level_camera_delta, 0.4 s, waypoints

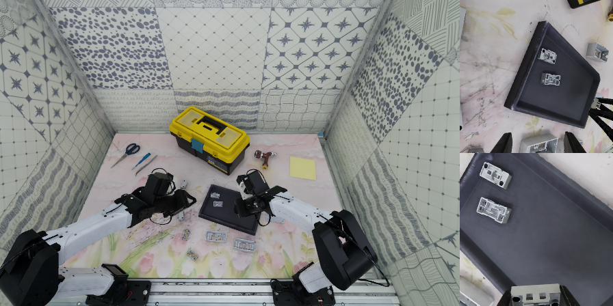R 43 816 383, -39 88 26, 88 28 37, 36. L -154 771 385, 54 74 40, 77 -63 13, 44. Camera 886, 0 77 63, 100 0 0

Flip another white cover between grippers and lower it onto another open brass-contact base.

R468466514531471530492 L532480517507506454501
